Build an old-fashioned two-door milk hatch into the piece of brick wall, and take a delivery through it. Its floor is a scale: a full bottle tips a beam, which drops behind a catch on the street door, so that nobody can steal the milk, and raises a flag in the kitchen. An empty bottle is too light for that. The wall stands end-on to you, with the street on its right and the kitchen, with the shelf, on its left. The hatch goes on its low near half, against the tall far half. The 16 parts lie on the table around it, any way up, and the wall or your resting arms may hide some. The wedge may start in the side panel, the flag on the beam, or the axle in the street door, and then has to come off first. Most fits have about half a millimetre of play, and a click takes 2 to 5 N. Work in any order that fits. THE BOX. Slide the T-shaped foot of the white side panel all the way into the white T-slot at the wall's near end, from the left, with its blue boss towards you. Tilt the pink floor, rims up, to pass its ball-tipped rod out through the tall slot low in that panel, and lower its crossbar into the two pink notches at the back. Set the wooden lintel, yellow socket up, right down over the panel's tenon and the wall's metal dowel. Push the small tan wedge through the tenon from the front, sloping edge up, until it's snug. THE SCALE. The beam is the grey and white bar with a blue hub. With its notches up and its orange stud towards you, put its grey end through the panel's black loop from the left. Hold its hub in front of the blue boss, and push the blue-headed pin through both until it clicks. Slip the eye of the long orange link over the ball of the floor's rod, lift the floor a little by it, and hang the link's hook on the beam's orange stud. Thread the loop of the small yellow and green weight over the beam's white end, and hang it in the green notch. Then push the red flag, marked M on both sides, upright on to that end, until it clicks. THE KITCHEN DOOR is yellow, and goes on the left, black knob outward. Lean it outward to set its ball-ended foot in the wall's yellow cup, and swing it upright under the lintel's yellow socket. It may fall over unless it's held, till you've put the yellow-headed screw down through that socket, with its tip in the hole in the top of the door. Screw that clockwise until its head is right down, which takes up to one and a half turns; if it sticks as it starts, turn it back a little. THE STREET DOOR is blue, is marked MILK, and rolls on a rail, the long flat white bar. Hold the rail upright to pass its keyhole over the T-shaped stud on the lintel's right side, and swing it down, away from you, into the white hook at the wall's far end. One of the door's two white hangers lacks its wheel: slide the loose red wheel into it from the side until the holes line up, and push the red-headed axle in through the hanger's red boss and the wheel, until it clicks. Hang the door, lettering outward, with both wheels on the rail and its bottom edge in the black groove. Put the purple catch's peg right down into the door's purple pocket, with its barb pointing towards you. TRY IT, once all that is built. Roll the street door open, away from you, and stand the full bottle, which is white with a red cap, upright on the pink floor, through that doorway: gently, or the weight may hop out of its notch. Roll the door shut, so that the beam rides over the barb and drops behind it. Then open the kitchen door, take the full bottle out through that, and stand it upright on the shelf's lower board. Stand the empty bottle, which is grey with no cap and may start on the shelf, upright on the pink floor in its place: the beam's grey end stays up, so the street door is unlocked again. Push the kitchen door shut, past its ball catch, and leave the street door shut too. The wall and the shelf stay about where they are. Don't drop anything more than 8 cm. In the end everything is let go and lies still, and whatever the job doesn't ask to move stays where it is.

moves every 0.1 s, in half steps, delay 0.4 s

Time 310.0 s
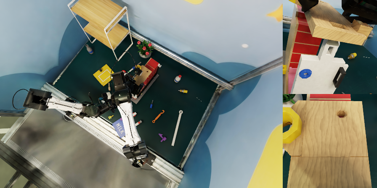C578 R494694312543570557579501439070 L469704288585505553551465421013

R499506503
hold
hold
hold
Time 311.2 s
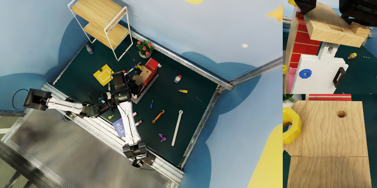C578 R494695313543570557579501439070 L469704288585505553551465421013

R501508494
R501502497
R501502497
hold
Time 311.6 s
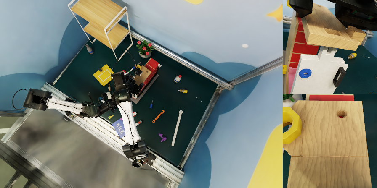C578 R494697313543570557579501439070 L469704288585505553551465421013

hold
hold
R501494497
R501490497
R501490497
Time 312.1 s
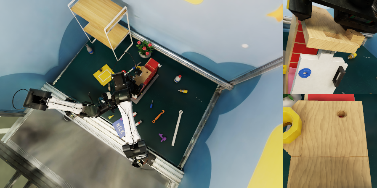C578 R494698313544570556579500439070 L469704288585505553551465421013

R500490496
R501490497
R501492497
hold
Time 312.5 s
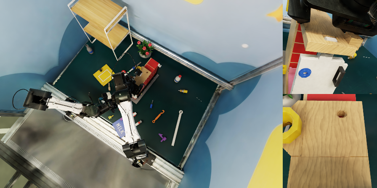C578 R494699313544570556579500439070 L469704288585505553551465421013

hold
hold
hold
R498506501
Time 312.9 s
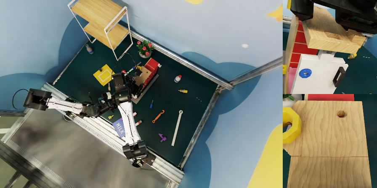C578 R494697313543570557579501439070 L469704288585505553551465421013

R498512504501500502490
R498514504
R498518501
R498516501
R497510502
R497510502
R498514501
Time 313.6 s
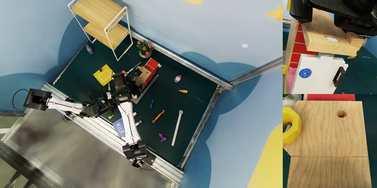C578 R494699313543570557579500439070 L469704288585505553551465421013

R498514501
R500518500498500501490
R500520500
R500520500
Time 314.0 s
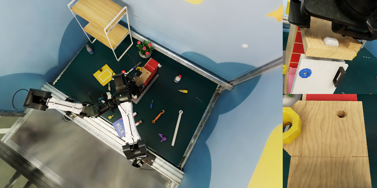C578 R494700313543570557579501439070 L469704288585505553551465421013

R500516500
R500512500
R500508500
R500508500
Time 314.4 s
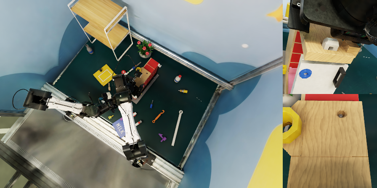C578 R494702313543570557580501439070 L469704288585505553551465421013

R500508500
R502508499
R502506499
R500506500
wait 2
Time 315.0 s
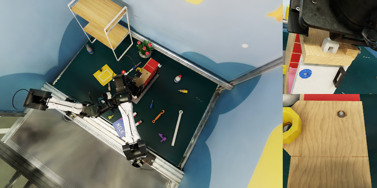C578 R494703313543570557580501439070 L469704288585505553551465421013

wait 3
R500506500
R497508499
R497508499
R500506500
R500506500
R500504500
R500504500
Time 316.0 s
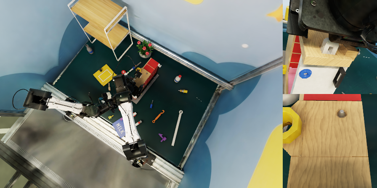C578 R494704313543570557580501440070 L469704288585505553551465421013

R500504500
R500504500
R500504500
R500504500
R500504500
R500504500
hold
hold
R500504500
R500504500
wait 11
R499504498
R499504498
R499504498
hold
hold
hold
R499504498499500498514
R499504498499500498512
R499504498497500499511
R500504496
R500504496
R498504497
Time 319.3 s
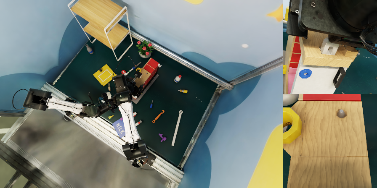C578 R494704313543570558579501439076 L469704288585505553551465421013

R498504497
R498504497
R498502497
R498502497
R498502497
hold
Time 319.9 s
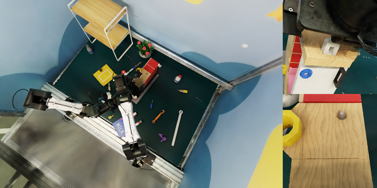C578 R494704313543569557579501439081 L469704288585505553551465421013

hold
R492490484 L491506527504500502500
R485482469497500502500 L483514556508498505500
R480476458494500502500 L477518572511498507500
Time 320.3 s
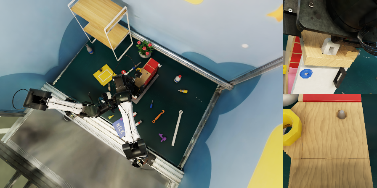C578 R494704313544570557579500439081 L469704288585505552551465421013

R498466456496506509500 L470516576513496506509
R522458460502514518500 L471508570514498503509
R542452466506518525500 L472506572515498502505
R537452476508516521500 L479500549513500501500
R565444487516522518500 L480500546513500501505
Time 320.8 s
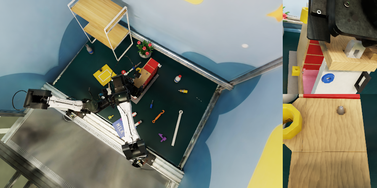C578 R493703311545570555579498439081 L467707297583507555555468422014

R594442488519530514500 L478504552514500503505
R621438489523538514500 L471510570515496505500
R623438488522538505500 L478510554512496504500
R646440483527548497483 L482514550513498506506
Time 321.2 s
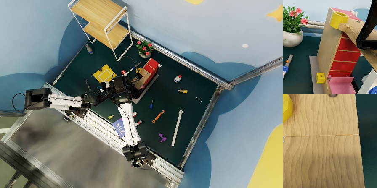C578 R492703308539576552578503437081 L463709308580507560559473424021

R646440483525550487483 L488510526510502505506
R644440480523550481486 L491506515509502504500
R640442482520550475486 L496502500506504501500
R640444482520550475486 L498500497
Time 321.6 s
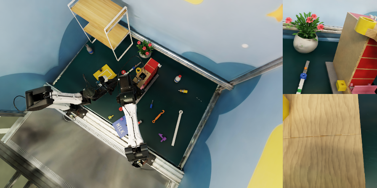C578 R492703308526582551576516437082 L459710319577506563563477426025

R640444482520550475490 L496504498
R639442483519550474490 L494504499
R639444483519550474490 L496504500
R639444483521550473490
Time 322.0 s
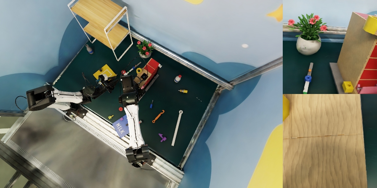C578 R493703308521583552575520438079 L458711322577505563563480425030

R639444483521550473490
R639442483521552473490
R639444483519552474490
R639444483519552474490
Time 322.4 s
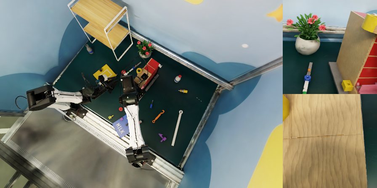C578 R493703307520583552575521438079 L458711322578505562562481424030

R637444484519552474490
R500500500500500500490 L500500500
hold
R506498501
R512492500503506501490
R513492499501508502490
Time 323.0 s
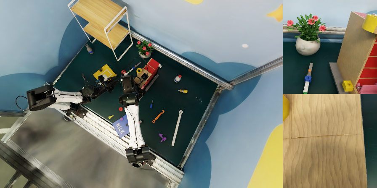C578 R493703307520583552575521438079 L458711322578505562562481424030

R513492499501508502490
R534478483501506502490 L492504524504498502515
R557466466501502502490 L484508550509496504515
R575452450498500501490 L479512568513496506508
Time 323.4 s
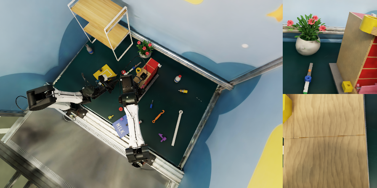C578 R492703308520582553577521439078 L458711322578505562562481424030

R602452447501510502490 L480514569513496506500
R629450446504524500490 L481508567513496506500
R650448450508536497490 L481504567512494504500
R644448458509542492490 L493492545512498500500
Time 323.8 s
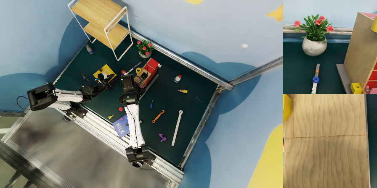C578 R492704308516584553577523441077 L455713328576506565565484426044

R634448465511544484490 L507480522510502496500
R633448470512548478490 L514474508510504494500
R632448473512550474490 L512474504508504495500
R658458473510560479490 L500488531508498497500
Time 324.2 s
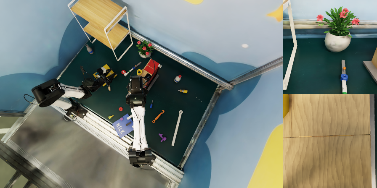C578 R495703305502587550579530446076 L449719340571509570571490430044

R656458474511560476490 L499490529506498498500
R655458475511558476490 L502488525506498498500
R652460475511558472490 L510482508507502496500
R652460475510558470490 L511480502507502496500
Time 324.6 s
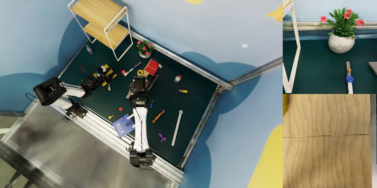C578 R496703304498587550578532446076 L449719342571508570571492430044

R652460475508560469490 L511480502506502494500
R650460476508560469490 L511480502506502494500
R650460476510560467490 L509484504504502495500
R651460477510560467490 L506490501
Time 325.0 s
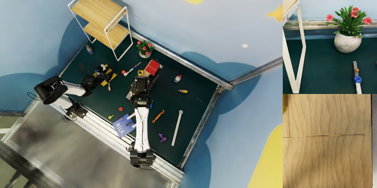C578 R496703304495587549577535446076 L448720345569509572572493431044

R651460477510560467490 L503496501
R650460476510560467490
R650460476508560469490
R650462476508560469490
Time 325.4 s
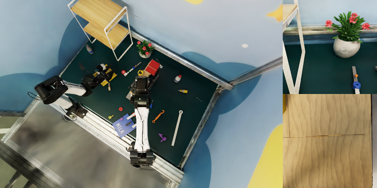C578 R496703304495587549577535446076 L449718346570506571572493431044

R650460476510560467490
R500500500500500500490
hold
R506498501
R520494494499508498469
R521490496501508497477
R518488495502506496486
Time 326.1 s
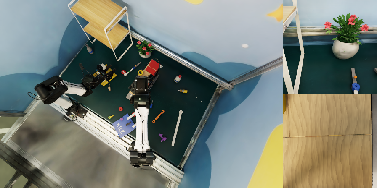C578 R495703304494587550577536448075 L449718346570505571571493430044

R509488499503504493495
R507488500503504493495
R538484497500514496495 L490510525501494502500
R568480495499526498505 L479520549502490506500
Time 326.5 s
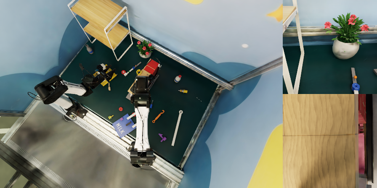C578 R496703304493587548576536446048 L449718346570505571571493430044

R594476492497534499500 L470526569503486508500
R611476496500540500500 L465524572504484507500
R614478508506538498500 L471518566506486506500
R610478516510536496500 L472518565506488506500
R590478519511528495500 L479510549506492506500
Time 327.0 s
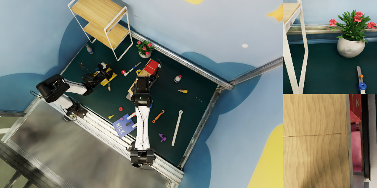C578 R498703302494589545573535441044 L447720350568508573574494433044

R589482521513528494500 L487502527505496504500
R592484522516528495500 L495496508
R605490523516532495500 L500496500
R593486526516528492500 L498496501
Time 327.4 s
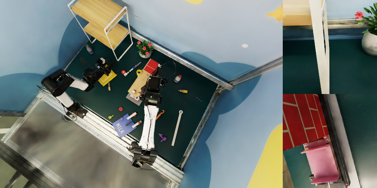C578 R514704301500591541559533426043 L442725361561510579579498439044

R591490528516526492500 L498496501
R594488528518528491500 L498496501
R607490527518530491500 L497496502
R597484526518526491500 L498496501
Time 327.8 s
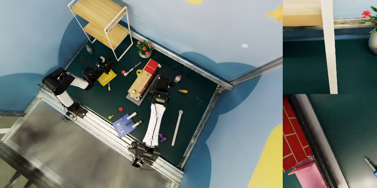C578 R525708300504593537547531417043 L441725364560510579580499440044

R599486525517528489500 L498496501
R599488525517528489500 L498496501
R608492524514530489500 L498496501
R597488522514526489500
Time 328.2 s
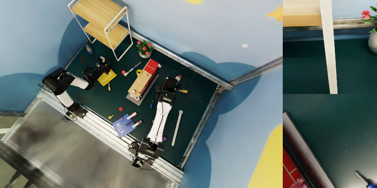C578 R534712300506594535536530412043 L441725364560510579580500440044

R598490521513528487500
R599490518511528488500
R612494516511532488500
R597492512510526489500
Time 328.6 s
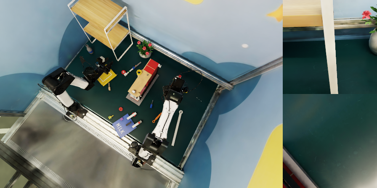C578 R547717300509594532522529407043 L441725364560510579580500440044

R597496507508528490500
R597496507507528489500
R604496510507528489500
R595496504505524490500
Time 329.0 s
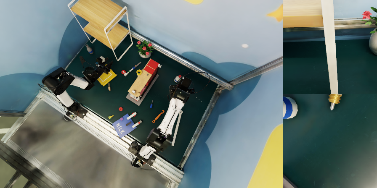C578 R558721301513595529509528404043 L441725364560510580580500440044

R585492503507522489500
R573488503507518489500
R568484507509514487500
R566482508508512486500
